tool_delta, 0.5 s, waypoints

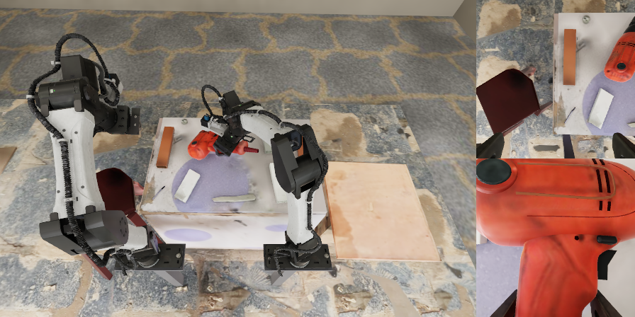R -44 770 549, -37 92 13, 44 4 90, 59. L -309 549 460, -1 88 47, 100 1 0, 94. Camera 1007, 1 84 55, 100 -2 0

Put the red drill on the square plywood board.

R529503478497513496463
